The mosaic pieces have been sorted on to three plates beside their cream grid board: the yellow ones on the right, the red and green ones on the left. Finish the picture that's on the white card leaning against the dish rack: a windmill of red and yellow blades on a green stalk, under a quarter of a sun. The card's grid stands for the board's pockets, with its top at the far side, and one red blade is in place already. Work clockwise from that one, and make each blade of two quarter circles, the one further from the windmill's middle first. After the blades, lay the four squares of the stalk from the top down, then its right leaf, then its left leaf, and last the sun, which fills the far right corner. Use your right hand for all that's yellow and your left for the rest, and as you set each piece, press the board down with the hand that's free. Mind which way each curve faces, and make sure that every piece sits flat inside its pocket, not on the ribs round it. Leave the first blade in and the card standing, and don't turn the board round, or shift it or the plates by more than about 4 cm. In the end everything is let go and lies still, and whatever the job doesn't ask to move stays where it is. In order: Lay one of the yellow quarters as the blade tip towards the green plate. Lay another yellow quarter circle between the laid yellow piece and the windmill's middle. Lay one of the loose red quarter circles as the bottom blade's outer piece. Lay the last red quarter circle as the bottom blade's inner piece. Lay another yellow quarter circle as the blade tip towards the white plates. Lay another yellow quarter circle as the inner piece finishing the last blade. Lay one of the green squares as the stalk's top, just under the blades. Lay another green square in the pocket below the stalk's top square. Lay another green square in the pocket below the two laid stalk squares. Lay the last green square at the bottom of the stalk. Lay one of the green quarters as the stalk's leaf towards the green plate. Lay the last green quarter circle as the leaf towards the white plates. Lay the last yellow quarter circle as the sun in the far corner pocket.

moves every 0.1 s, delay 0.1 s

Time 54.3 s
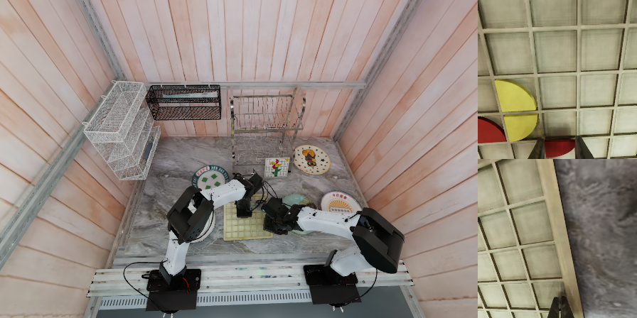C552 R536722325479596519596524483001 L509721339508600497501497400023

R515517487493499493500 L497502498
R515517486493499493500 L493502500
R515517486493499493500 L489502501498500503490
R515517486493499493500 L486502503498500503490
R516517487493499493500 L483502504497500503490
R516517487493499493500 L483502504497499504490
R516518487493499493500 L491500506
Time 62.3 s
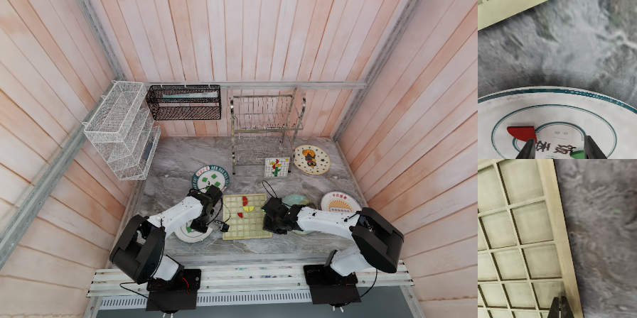C552 R535722325478595520595526484001 L461719324486599505470500404038

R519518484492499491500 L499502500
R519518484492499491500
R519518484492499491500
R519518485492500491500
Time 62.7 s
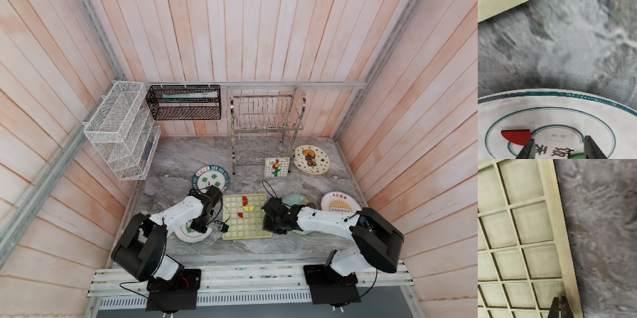C552 R535722325478595520595526484001 L461720324485599504471499404038

R519518485492500491500
R519518485492500491500 L500493501
R519518485492499491500 L500487503
R519518485492499491500 L501485513
R519518484492499491500 L502485523
R519518484492499491500 L502493527
R519518484492499491500 L501502525
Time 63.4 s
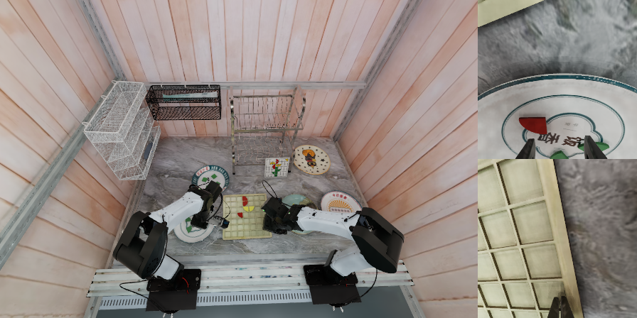C552 R535722325478595520595526484001 L461717330486599504473500404038

R519518485492500491500 L501507516
R519518485492500491500 L502509513
R519518485492500491500 L504504510502502499500
R519518485492499491500 L503501508502502499500
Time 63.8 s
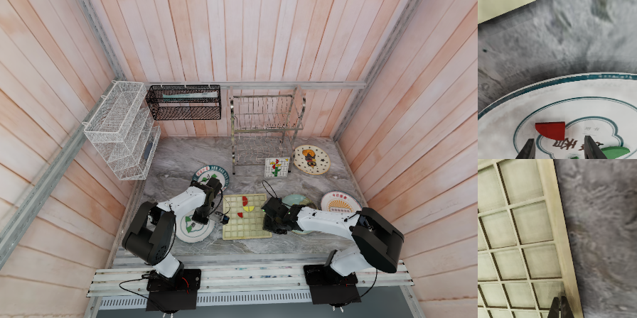C552 R535722325478595520595526484001 L461720333485599502472497404038

R519518485492499491500 L502499505
R519518484492499491500 L501498504
R519518484492499491500 L501498503
R519518484492499491500 L501498503
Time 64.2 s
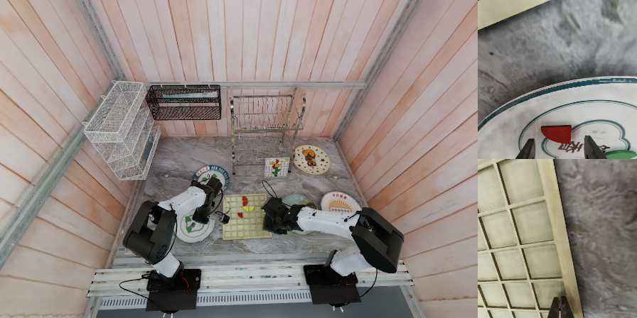C552 R535722325478595520595526484001 L461720334485599503471498404038

R519518485492500491500 L501498503
R519518485492500491500 L501498503
R519518485492500491500 L501498503
R519518485492499491500 L501498503
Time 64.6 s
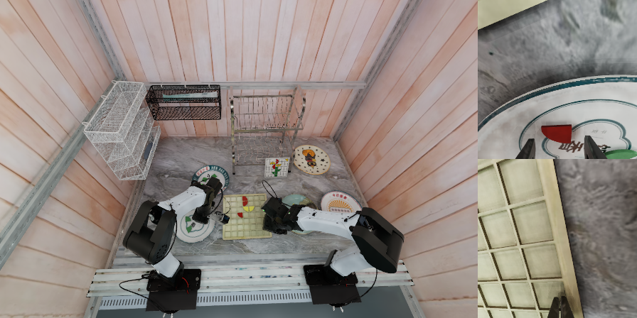C552 R535722325478595520595526484001 L461720334485599503471498404038

R519518485492499491500 L501499502
R519518484492499491500
R519518484492499491500
R519518484492499491500
R519518485492500491500 L502503503502498499500
R519518485492500491500 L504506506503496498500
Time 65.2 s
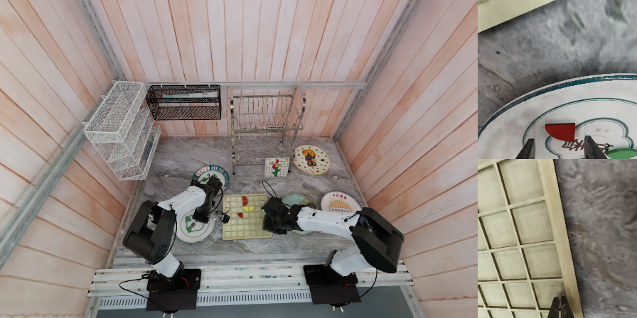C552 R535722325478595520595526484001 L461720335485599504471499404038

R519518485492500491500 L503508504502496499500
R519518485492499491500 L500510499500497500500
R519518484492499491500 L499510495498497501500
R519518485492500491500 L497510493498498501500
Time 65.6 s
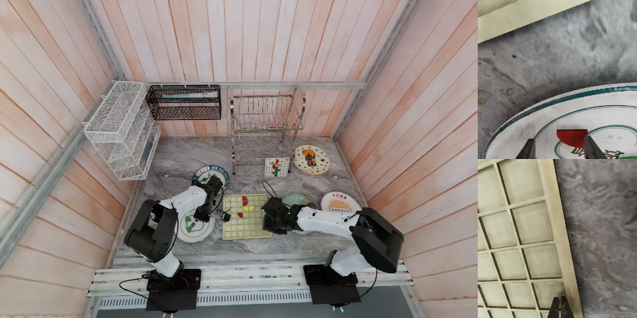C552 R535722325478595520595526484001 L462721337486599506472502404038

R519518484492499491500 L497509492498498501500
R519518485492500491500 L497507492
R519518485492500491500 L497507492
R519518485492500491500 L497507492
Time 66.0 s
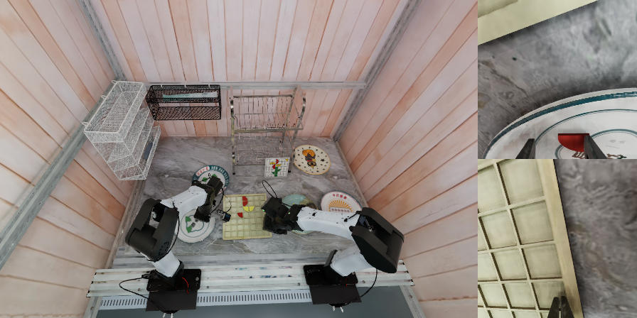C552 R535722325478595520595526484001 L462722337486599506473502404038

R519518485492499491500 L497507492
R519518485492499491500 L497506492
R519518484492499491500 L497506492
R519518484492499491500 L497506492
R519518484492499491500 L497501492
R519518485492500491500 L497496492
R519518485492500491500 L496496491
R519518485492500491500 L494496491
R519517485492500491500 L494496491
R519518485492499491500 L495497492
R519518485492499491500 L496497492
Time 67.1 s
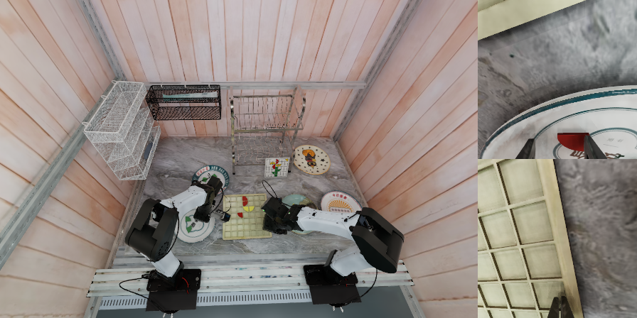C552 R535722325478595520595526484001 L462722336486599505473501404038

R519518484492499491500 L496497492
R519518484492499491500 L496497493
R519518484492499491500 L497497493
R519518485492500491500 L497497494
R519518485492500491500 L498498496
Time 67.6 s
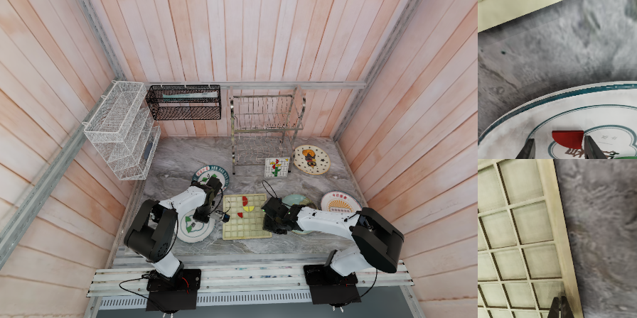C552 R535722325478595520595526484001 L461721335486599504473500404038

R519518485492500491500 L499499498
R519518485492500491500
R519518485492499491500
R519518485492499491500
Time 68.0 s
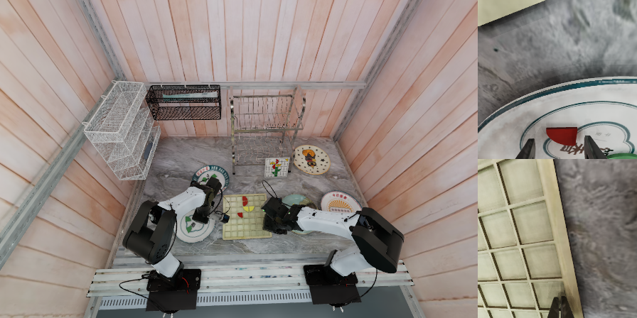C552 R535722325478595520595526484001 L461721334485599504474500403038

R519518484492500491500 L502503500
R519518484492499491500 L502506500
R519518484492499491500 L502508500
R520518485492500491500 L503509502
R519518485492500491500 L504507503
R519518485492500491500 L504506504
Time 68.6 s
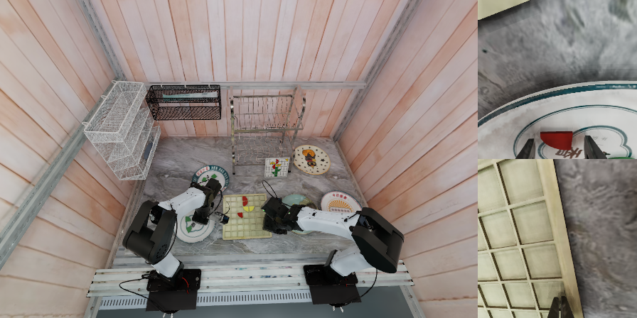C552 R535722325478595520595526484001 L460722333485599503474499403038

R519518484492499491500 L504505503
R519518485492499491500 L504505503
R519518485492500491500 L503505502
R519518485492500491500 L503505502
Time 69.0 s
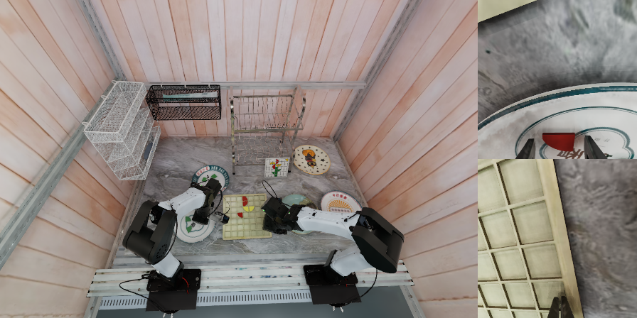C552 R535722325478595520595526484001 L460722334485599504475500403038

R519518484492499491500 L503505501
R519518484492499491500 L502504501
R519518485492500491500 L501503501
R519518485492500491500 L501503500
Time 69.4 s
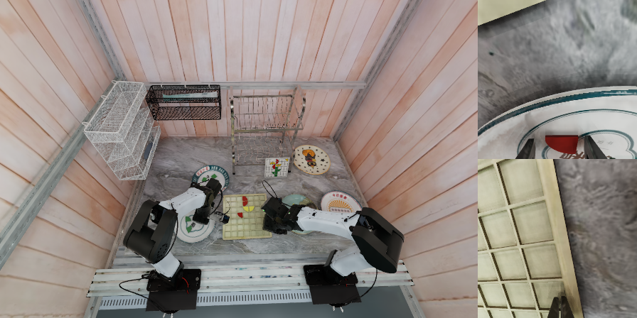C552 R535722325478595520595526484001 L461722334485599504475500403038

R519518485492500491500 L501503500499501500476
R519518485492499491500 L501503500499501500476
R519518485492500491500 L500503498498501500486
R519518485492500491500 L500503498498501500491
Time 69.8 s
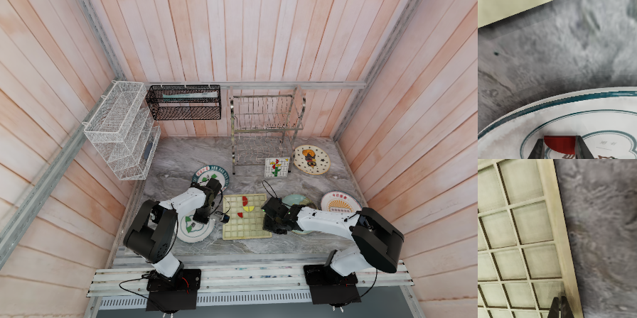C552 R535722325478595520595526484001 L461722335486599505475501403023

R519518484492499491500 L500503498498501500491
R519518485492499491500 L501503498498501500491
R519518485492500491500 L501495498
R519518485492500491500 L501486498
R519518484492499491500 L506474500499500499490
R519518484492499491500 L511462502500499498490
R519518485492500491500 L527459507501495494490
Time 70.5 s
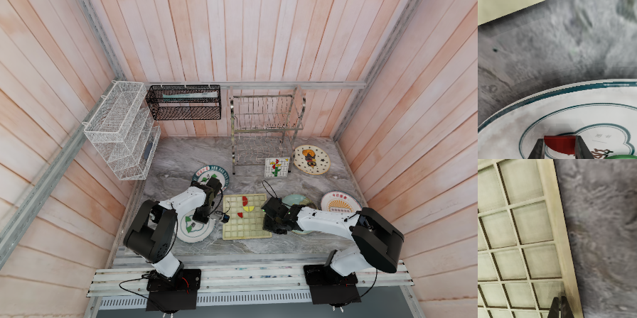C552 R535722325478595520595526484001 L462719335485599504474500403023

R519518485492500491500 L540461508502491491490
R519518485492500491500 L556470510502488488490
R519518484492499491500 L565481511500485486490
R519518485492499491500 L567493512498484486490
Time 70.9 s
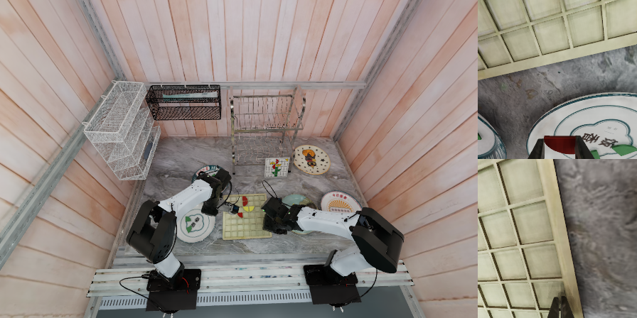C552 R535722325478595520595526484001 L477710340494600508481506402023

R519518485492500491500 L566497514498483486490
R519518485492500491500 L561501514499483485490
R519518484492499491500 L557503515501483485490
R519518485492500491500 L546509513501485485490
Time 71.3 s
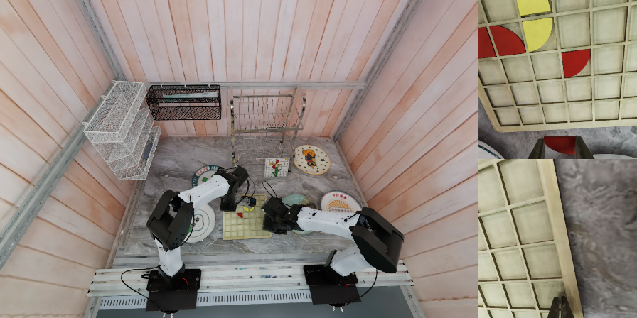C552 R535722325478595520595526484001 L495713344503600505496505400023

R519518485492500491500 L539512513502487486490
R519518485492500491500 L528512512502491489490
R519518485492499491500 L519513509502494492490
R519518485492499491500 L513508505502497494490
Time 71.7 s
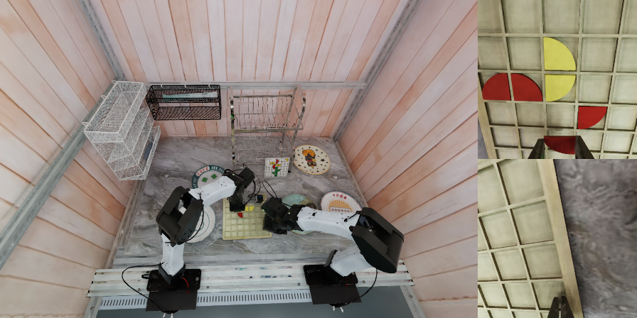C552 R535722325478595520595526484001 L503718347511599507507506400023

R519518484492499491500 L509504502501499496490
R519518484492499491500 L508498502501500496490
R519518484492499491500 L507497502501500496490
R519518485492500491500 L506497501501500497490
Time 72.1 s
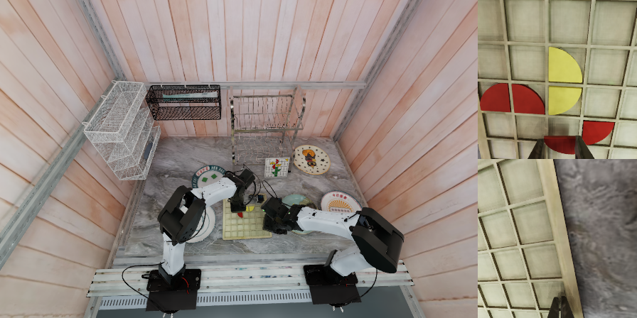C552 R535722325478595520595526484001 L503720347512599507508506401023

R519518485492500491500 L506497501
R519518485492500491500 L505497500
R519518485492500491500 L503498500
R519518485492499491500 L502498501
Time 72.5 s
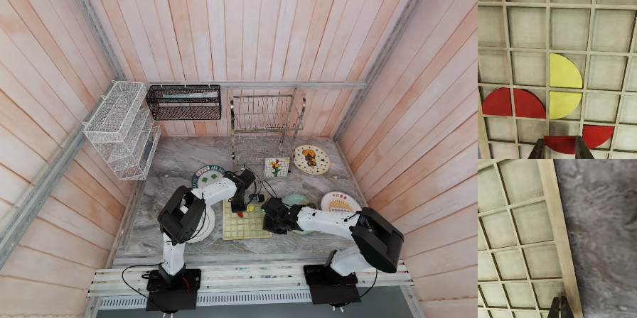C552 R535722325478595520595526484001 L504720347514599508508507401023

R519518485492499491500 L501498501
R519518484492499491500
R519518484492499491500
R519518484492499491500
R519518485492500491500
R519518485492500491500
R519518485492500491500
R519518484492499491500
R519518485492499491500
R519518485492500491500
R519518485492500491500
R519518484492499491500
R519518485492499491500 L500501500
R519518485492500491500 L500504501
R519518484492500491500 L500505500
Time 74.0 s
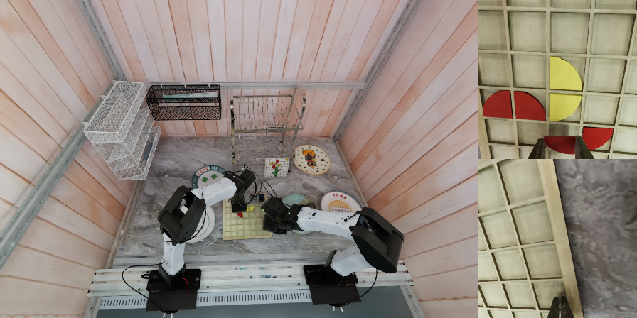C552 R535722325478595520595526484001 L505720347514599508508507401023

R519518484492499491500 L500506500
R519518485492499491500 L499506499
R520518485492500491500 L499505499
R519517485492500491500 L498505499
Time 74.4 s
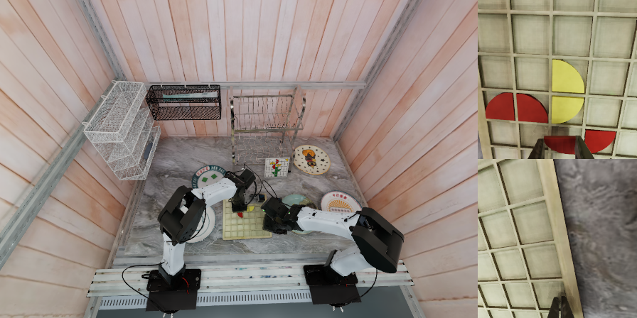C552 R535722325478595520595526484001 L505720348515599509509508401023

R519517484492499491500 L498505498
R519518484492499491500 L498505498
R519518485492500491500 L498505498
R519518485492500491500 L499504499
R519518485492500491500 L499503500
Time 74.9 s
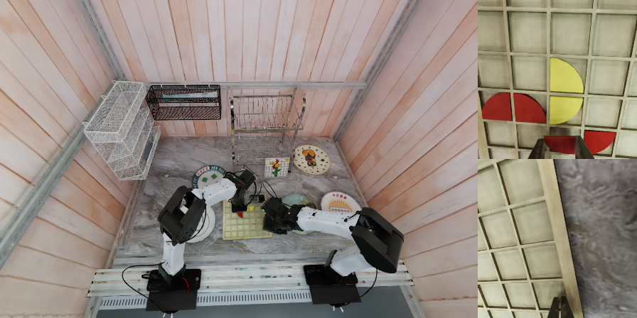C552 R535722325478595520595526484001 L505721347514599508508507401023

R519518485492500491500 L500502500
R519518485492500491500
R519518485492499491500
R519518485492499491500
R519518484492500491500
R519518484492499491500
R519518484492499491500
R520518485492500491500
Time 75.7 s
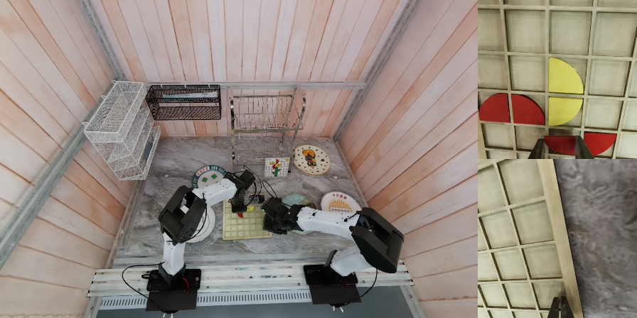C552 R535722325478595520595526484001 L505721347514599508508507401023

R519518485492500491500
R519518485492500491500 L499500499499500501490
R519518484492499491500 L497500497
R519518485492499491500 L496500496498500502490
R519518485492500491500 L495500495497500502490
R519518485492500491500 L496500495498500502490
R519518484492499491500 L497500496
R519518485492499491500 L498500498
R519518485492500491500 L498500498
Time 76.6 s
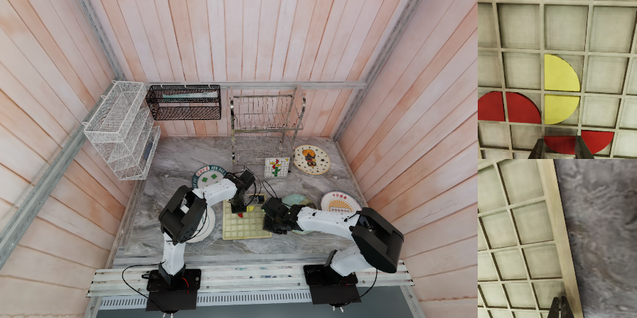C552 R535722325477595520595526484001 L504722346513599507508506401023

R519518484492500491500 L498499498
R519518484492499491500 L498500498
R519518485492499491500
R520518485492500491500
R519518485492500491500
R519518484492499491500
R519518484492499491500
R519518485492500491500
R519518485492500491500 L499499499499500500514
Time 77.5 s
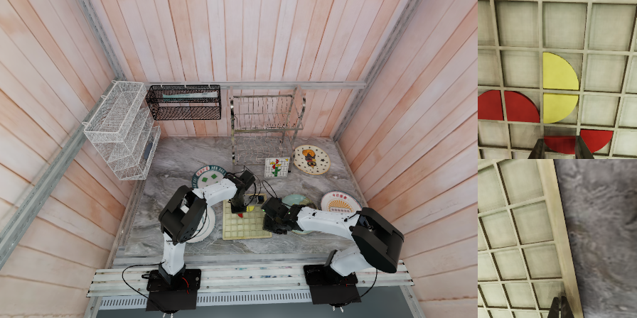C552 R535722325477595520595526484001 L504722346513599506508505401023

R519518485492500491500 L499499499499500500512
R519518485492500491500 L500499499499500500508
R519518485492499491500 L502499502
R519518485492499491500 L503499503
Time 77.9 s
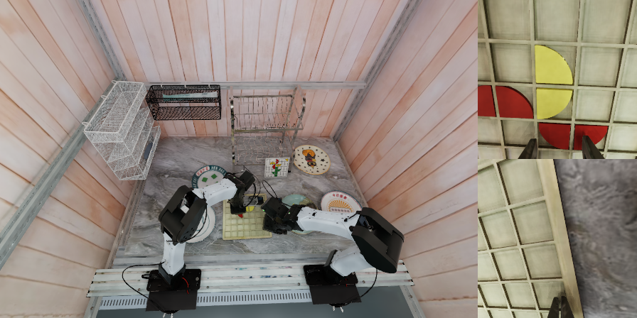C552 R535722325477595520595526484001 L503722345511599504508504400035

R519518484492500491500 L503498504
R519518484492499491500 L503499504
R519518484492499491500 L503499504
R520518485492500491500 L504499503
R519518485492500491500 L503499502
R519518485492500491500 L503499502
R519518484492499491500 L502499502
R519518485492499491500 L501499502
R519518485492500491500
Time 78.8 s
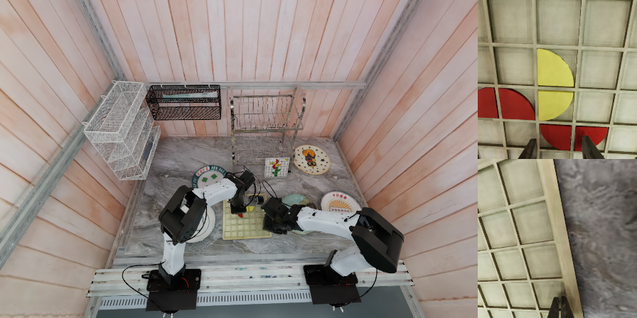C552 R535722325477595520595526484001 L504721345512599505508504400035

R519518484492500491500
R519517484492499491500
R519518485492499491500
R520518485492500491500
R519518485492500491500
R509507492496500496500
R500496500500500500500
R501488500 L500492499
R502481501 L500485499
R509471504500502498507 L500474494501499499500
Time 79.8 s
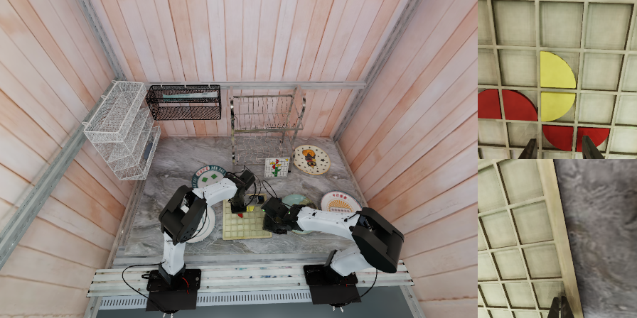C552 R536722325479596519596524484001 L504720346513599506508505400035

R515462508500503497507 L498466487501497499500
R529462516501506495513 L497464470501494498500
R544468521501508492510 L499463456502492496500
R560479523501509488514 L498476442502490495500
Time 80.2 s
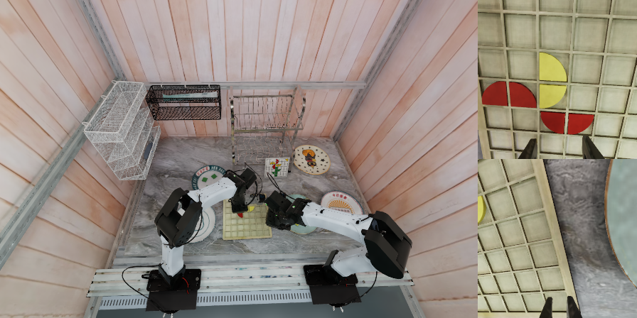C552 R542712329483596520595522477015 L506712341516598508511506401035

R568485524500508486509 L494490436501487496500
R568489526501507487514 L494503443501486496489
R566491527502506487509 L497508454503484495489
R557496525503504488510 L499514471505485494483
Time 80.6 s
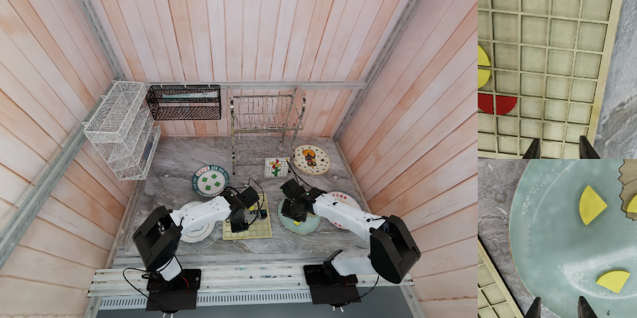C552 R563711338498598520592509462032 L505711319517598507517504402024

R550500524504504489506 L500518483505486494488
R537509519504503490500 L501518496505489495486
R529518515503503490500 L502515503505491495492
R518521509502501493500 L503507506505494496500
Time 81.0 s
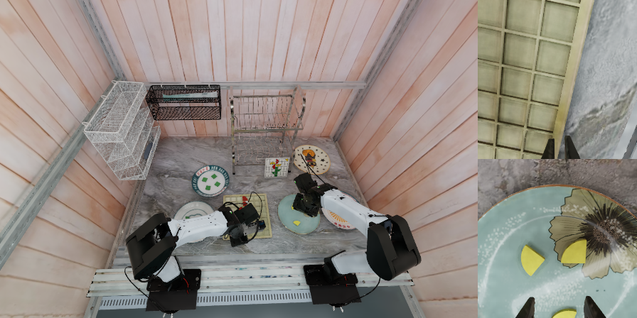C552 R576714343509597522590501456037 L505718313519598510526505404001

R511520508502499495500 L501504505504496497505
R506510508503499498500 L500502504504497499505
R503503508503499499500 L497502502503498500500
R503499506503499499500 L496503501
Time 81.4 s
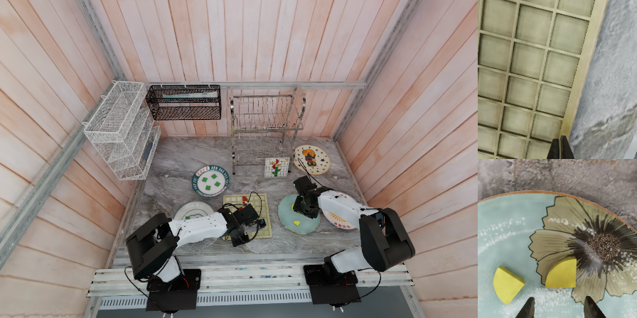C552 R578719344512597522590499456037 L506718314522597512529506404001

R503498505 L495503501
R504499503 L496502501
R504499502 L498500501
R503499501 L500498501
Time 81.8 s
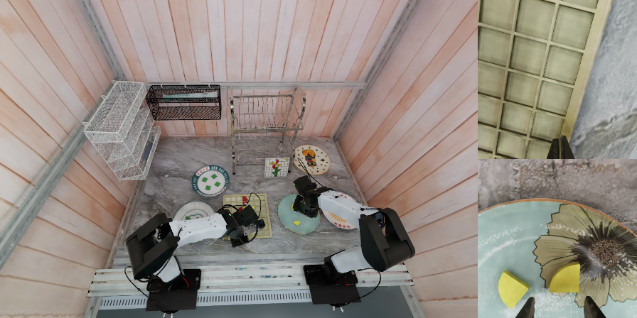C552 R578719345512596524590499456037 L505720314520597514530507405001

R502499500 L500498500
L500497500
L500497500
L500498500
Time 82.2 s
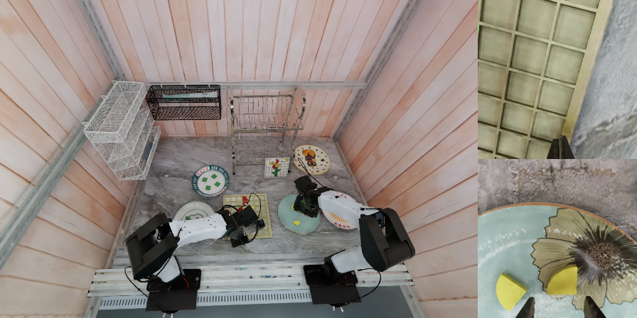C552 R579719345513596524590499457037 L505719314521597514530508405001

hold
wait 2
R500502503501501501500 L500504499
R500505506502502501500 L501509498
R500507505 L501510498
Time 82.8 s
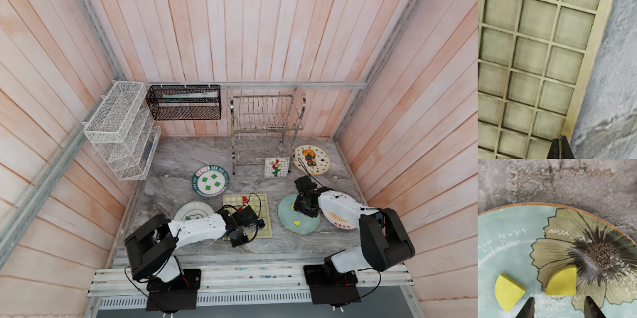C552 R579719345513596524590499456037 L505720314521597514530508405001

R499509503500501501500 L502509499
R499510501 L502510500
R499510500 L502511501
R499507499 L501514500
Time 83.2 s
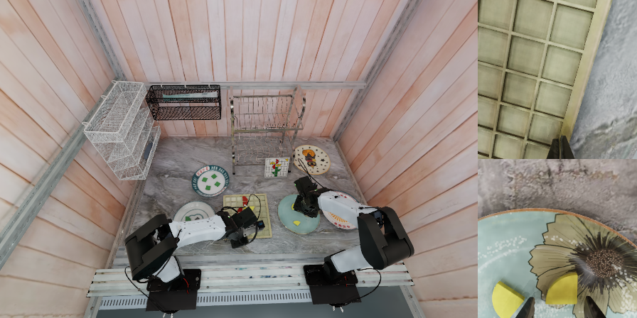C552 R579721346513596525590499456037 L505721314522596515530508405001

R499505500 L501515500
R498504500 L500513500
R499504500 L501510500
R499504500 L500510500
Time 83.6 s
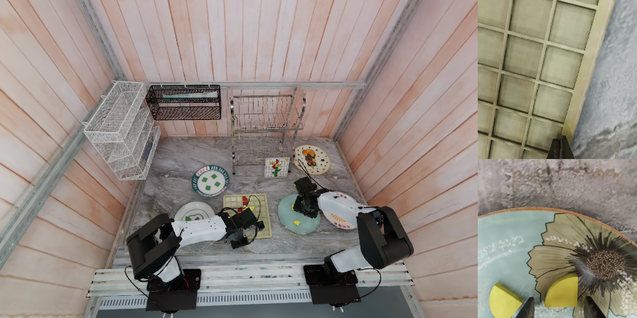C552 R579722346513596525590500456037 L505722314522596515530508405001

R499504500 L500510499
R499504499 L500510499
R499504499 L500510499
R499504499 L499509499
R499504499 L499509499
R499505499 L499509499
R499506498 L499509499
R499506498498500500477 L499509499
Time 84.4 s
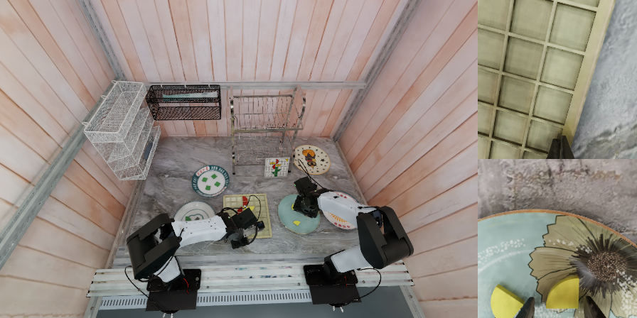C552 R579722346513596526590500456037 L506722314523596515530508405001

R499506498498500500477 L499509499
R499506497498500500486 L499509499
R499506496497500500491 L499509499
R499506496497500500491 L499509499
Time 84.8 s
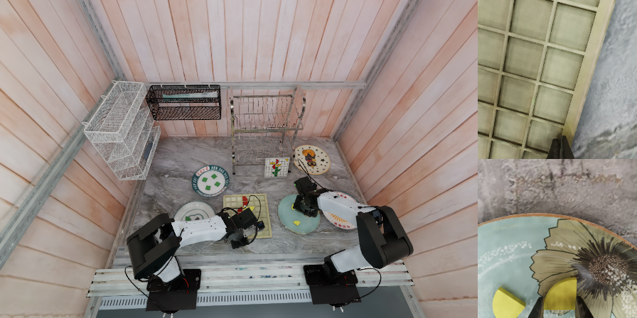C552 R579722347513596526590500456023 L506722314523596515530508405001

R499506496497500500491 L500509499
R499497496 L499509499
R498488496 L499509499
R489476497496498500490 L496512498498500503500
R479465500497497501490 L494514496497500504500
R460463504497494502490 L491516494496500506500
R446467501494492503490 L488519493496500507500
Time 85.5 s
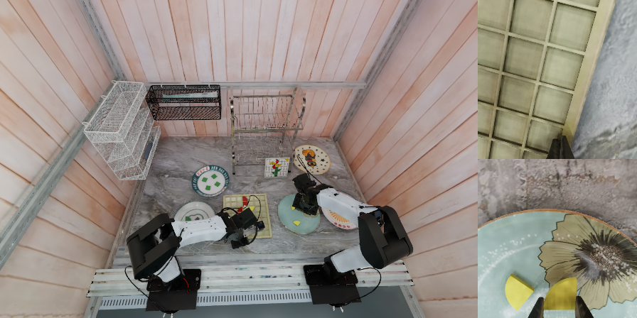C552 R574714348512596524591499459023 L506722314523596515530508405001

R432478498491490503490 L488518493496500507500
R426486497489491502490 L488518493496500507500
R421491496489491502490 L488518493496500507500
R419492496490492503490 L488518493496500507500
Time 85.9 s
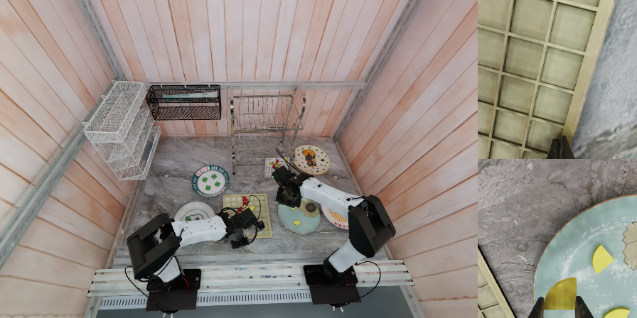C552 R550709350507598520596498473023 L506722314523596515530508405001

R419494496490492503490 L488518493496500507500
R419496496490492504490 L488518493496500507500
R422499495490491503490 L488518493496500507500
R426502494490491503490 L488518493495500507500
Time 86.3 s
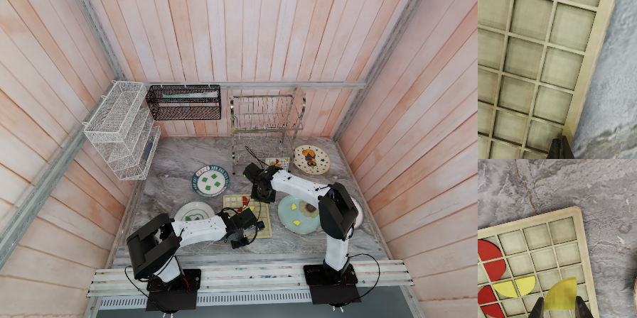C552 R522709353501599514599501484023 L506722314523596515530508405001

R435504492490490503490 L488518493495500507500
R442507491490490502490 L488518493496500507500
R456511490490490502490 L488518492496500507500
R464515490490489502490 L488518493496500507500
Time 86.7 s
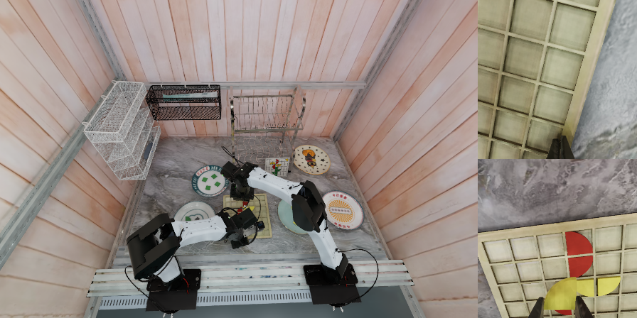C552 R501712354496600508600504494023 L506722314523596515530508405001

R480518488492491501490 L488518493496500507500
R488517489494494500490 L488518493496500507500
R494510489496496500490 L488518493496500507500
R494505491497497501490 L488518493495500507500
